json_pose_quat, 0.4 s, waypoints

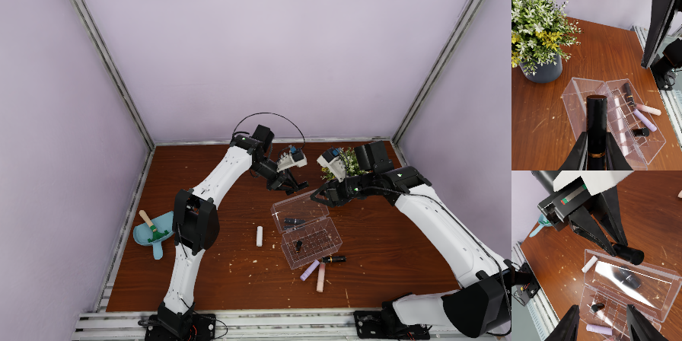R 298 -103 241, 28 70 -66, 63 -65 -42, 44. L 359 -47 191, -22 -79 -57, -96 8 26, 18. Camera -115 67 868, 63 1 -78, -1 -100 -2
{"right": {"position": [0.298, -0.103, 0.241], "rotation": [0.320, -0.872, -0.266, -0.257], "gripper": 0.044}, "left": {"position": [0.359, -0.047, 0.191], "rotation": [0.408, 0.641, -0.612, 0.217], "gripper": 0.018}}

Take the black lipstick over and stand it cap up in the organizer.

{"right": {"position": [0.306, -0.105, 0.273], "rotation": [0.370, -0.846, -0.243, -0.296], "gripper": 0.045}, "left": {"position": [0.332, -0.053, 0.231], "rotation": [0.429, 0.561, -0.654, 0.271], "gripper": 0.000}}
